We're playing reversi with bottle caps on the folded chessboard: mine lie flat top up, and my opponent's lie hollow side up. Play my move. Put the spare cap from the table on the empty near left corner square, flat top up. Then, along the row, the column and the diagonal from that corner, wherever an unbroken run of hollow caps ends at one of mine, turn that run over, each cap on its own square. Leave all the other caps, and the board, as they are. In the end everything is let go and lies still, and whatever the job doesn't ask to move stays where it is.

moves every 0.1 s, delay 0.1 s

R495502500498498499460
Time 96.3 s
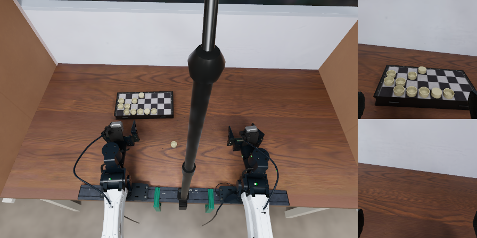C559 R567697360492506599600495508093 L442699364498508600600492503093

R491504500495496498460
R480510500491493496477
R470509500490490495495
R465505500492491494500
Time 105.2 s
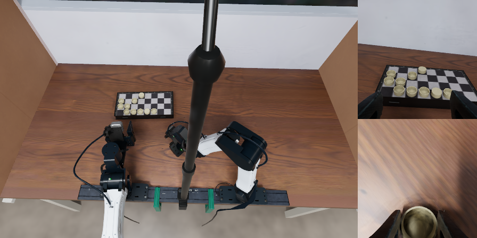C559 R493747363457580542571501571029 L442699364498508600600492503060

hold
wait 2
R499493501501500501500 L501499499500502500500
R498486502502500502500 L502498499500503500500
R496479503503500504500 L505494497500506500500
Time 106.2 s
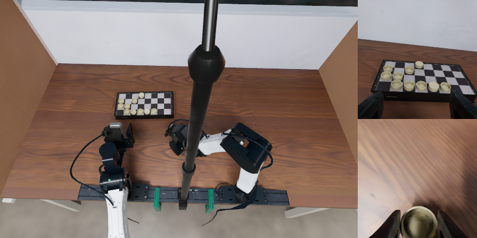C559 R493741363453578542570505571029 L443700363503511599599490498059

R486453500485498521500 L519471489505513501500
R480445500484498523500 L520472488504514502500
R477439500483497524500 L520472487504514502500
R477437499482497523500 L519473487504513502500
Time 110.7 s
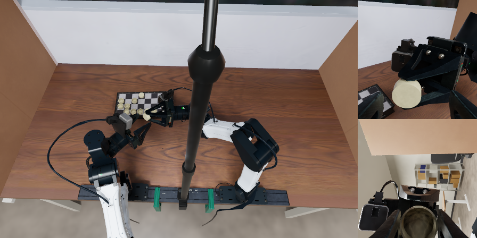C559 R470671357402486483488599489029 L470668349566504575575491435059

R500498499 L500502507
R501498499 L500501507
R501498499 L500501506
R500498499 L499502506
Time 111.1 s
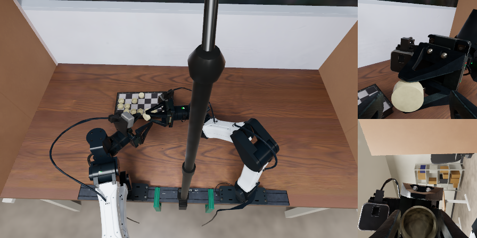C559 R470671357402486483488599489029 L471669351566505575575491434059

R500498499 L499501506
R501498499 L500500505
R500498499 L500500504
L499499503
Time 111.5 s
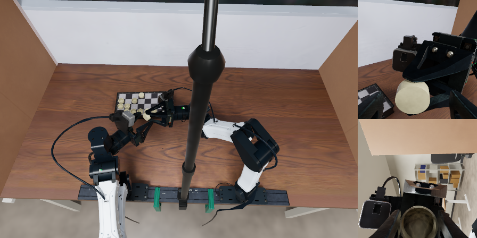C559 R471671357402486483488599489029 L471670353566505575575491435059

L499499502
L499498501
L499498500
L500498500
L500498500
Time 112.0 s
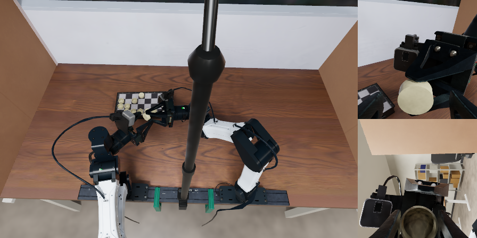C559 R471671357402486483488599489029 L471670353565505576576491435059

L500498500
hold
hold
L500499500501500500495
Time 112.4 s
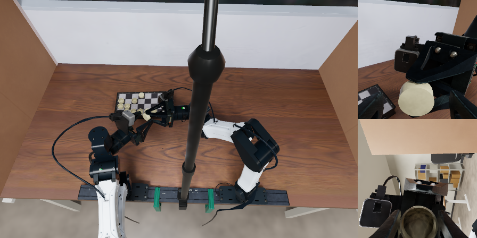C559 R471671357402486483488599489029 L471670354565505576576491435059

L500499500501500500495
L500500499500500500492
L500500499500500500492
L500500499500500500492
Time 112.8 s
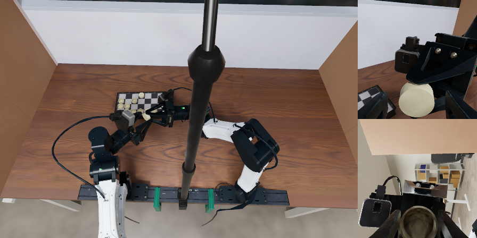C559 R471671357402486483488599489029 L471670354565504576576492435049

L500500499500500500492
L500500499500500500492
L500500499500500500492
L500499499500500500492
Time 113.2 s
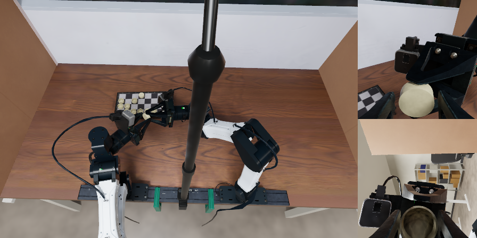C559 R470671357402486483488599489029 L471670354565504576576492435037

L500500500500500500492
L500500500500500500492
L500499500500500500492
L500499500500500500495
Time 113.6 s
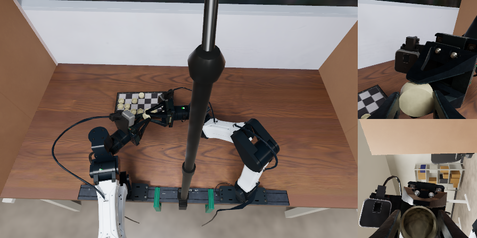C559 R470671357402486483488599489029 L471670354565504576576492436029

L500499500500500500495
L500499500501500500506
hold
hold
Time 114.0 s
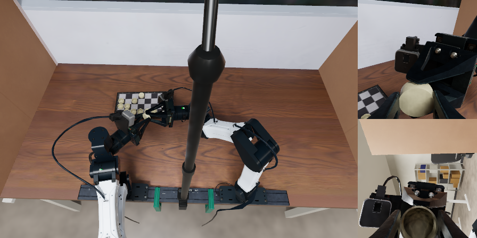C559 R470671357402486483488599489029 L471670354565504576576492436029

hold
R500500501500500500529
R500500501500500500529
R500500501500500500515
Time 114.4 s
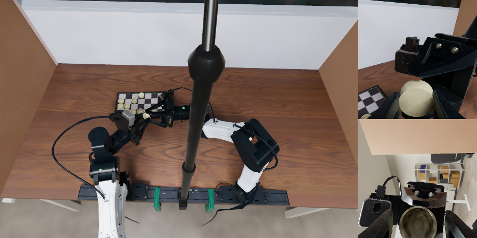C559 R470671357402486483488599489050 L471670353565504576576492436029

hold
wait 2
L497500496
L494499493
L492501491497501503500
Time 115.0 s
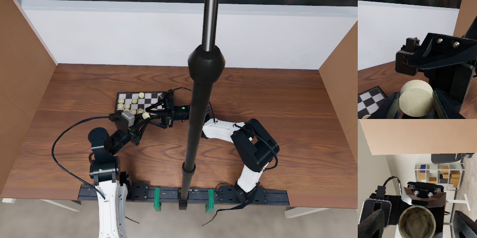C559 R470671357402486483488599489057 L470670353564503577577492436029

L492502491495503505500
L491498495496505510500
L489497499498507513500
L486503508498507516500
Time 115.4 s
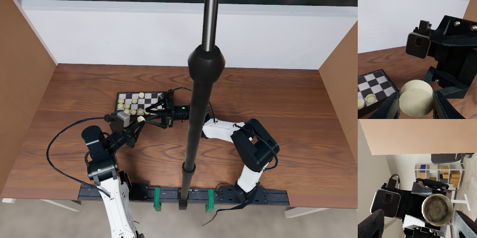C559 R470671357402486483488599489057 L465675352561516578579484441029

L484507514501508518500
L483510520501507519500
L481513523500506519500
L480515526498504518500
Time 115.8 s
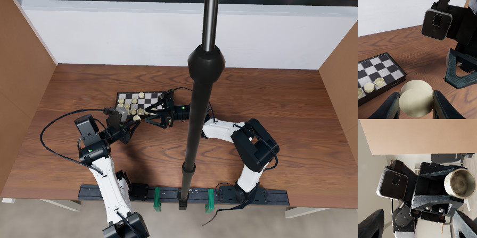C559 R470671357402486483488599489057 L460680357562531572578487439029

L479517527496504518500
L478519527495503517500
L478519527494503517500
L478519527494503517500
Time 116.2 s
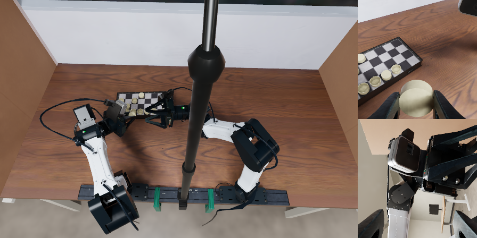C559 R470670357402486483488599489057 L453689366558546568578492438029

L478519527494503517500
L478519528494503517500
L477520529493503516500
L476519530493502516500
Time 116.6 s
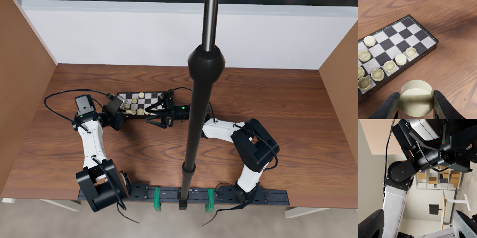C559 R470670357402486483488599489057 L446698375552561561578496438029

L476519530493502516500
L476519530492503516500
L476520530492503515500
L476522530492503515500
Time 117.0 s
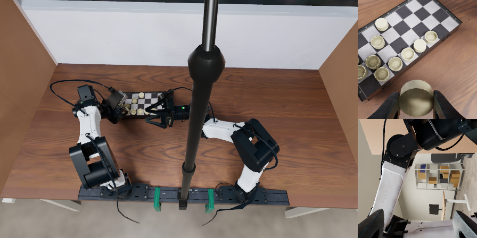C559 R470670357402486483488599489057 L440706384543573553578500437029

L477523528491502515500
L477523529491502515500
L476522529490502515500
L477524528489502514500
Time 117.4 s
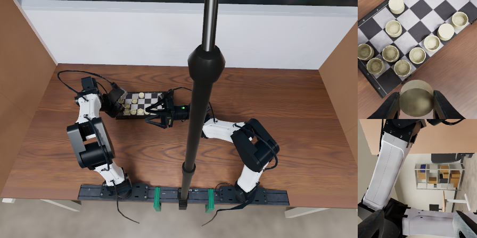C559 R470671357402486483488599489057 L433714393532584544577504436029

L479523525490503513500
L485517518493503510500
L488515513492503510500
L490514512492503509500
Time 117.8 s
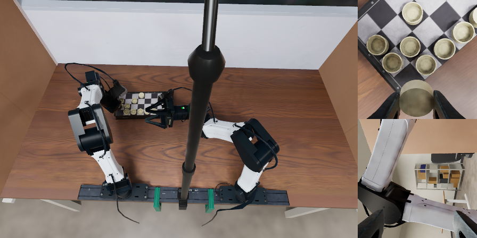C559 R470671357402486483488599489057 L427722399522591535576507435029

L492514513492503508500
L493515509491502508500
L495513506491502509500
L497511506491502509500
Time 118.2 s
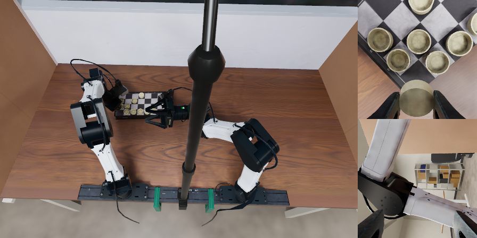C559 R470671357402486483488599489057 L425726402515595527575507434029

L497507505494502506500
L497507505494501505500
L497508503493501505500
L499509504494501505500
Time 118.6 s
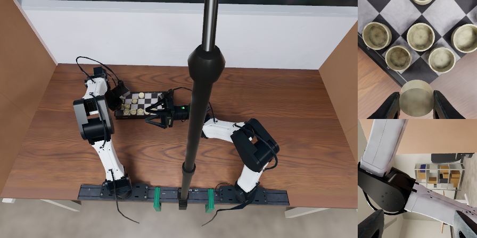C559 R470671357402486483488599489057 L424729402509598520573507432029

L500508504495501503500
L500507503496500501500
L499505504
L500503503
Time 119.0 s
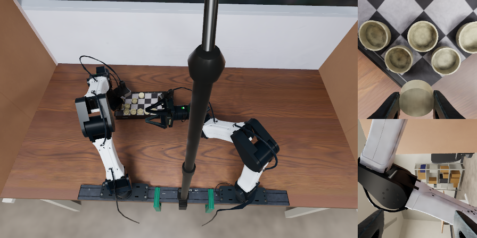C559 R470671357402486483488599489057 L424731403506598516572507431029

L501502503
L501502504
L501502504
L501502504
L501502502
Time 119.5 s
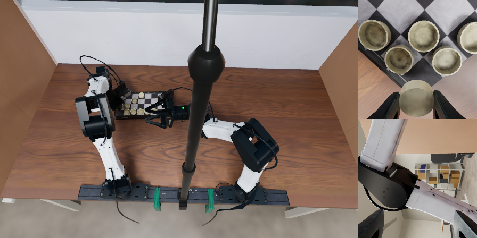C559 R470671357402486483488599489058 L424731403505599516573507432029

hold
hold
hold
hold
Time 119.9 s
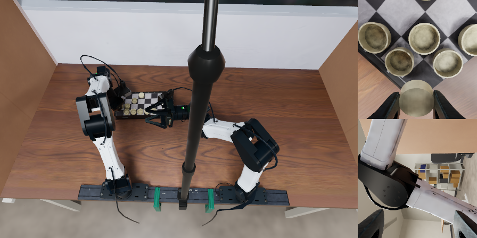C559 R470671357402486483488599489058 L424731403506599515572506431029

hold
L500501499
L500501498
L501505495497500500500
L501509493496500499500
L501513494496500499500
L500513496497500499500
L500510496497500499500
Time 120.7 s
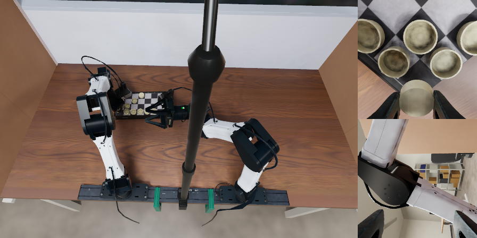C559 R470671357402486483488599489058 L424734402506599512572504431029

L500510496
L500510498
L500508498
L500508498498500500500
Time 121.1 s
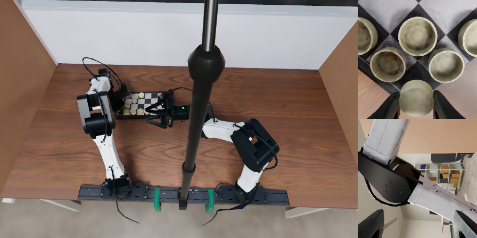C559 R470671357402486483488599489058 L424736402507599509573502431029

L500508498
L500507499
L500505500
L500504500
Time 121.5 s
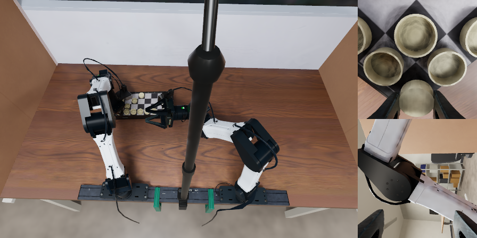C559 R470671357402486483488599489058 L424738401507599508573500431029

L500504500
L500503500
L500503499
L500503499
L500503498
L501503497
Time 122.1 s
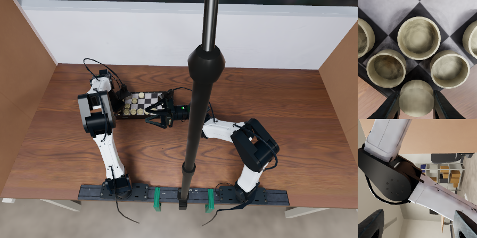C559 R470671357402486483488599489058 L424738402506599509573501431029

L501503497
L501502497
L500501499
hold
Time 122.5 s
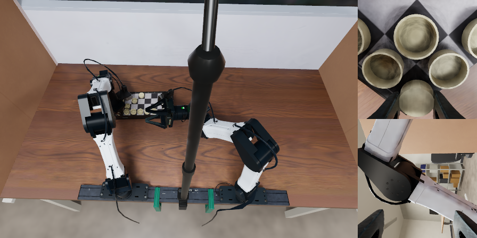C559 R470671357402486483488599489058 L424739401506599508573501431029

hold
hold
L500500500500500500514
L500500500500500499514
L500500500500500499508
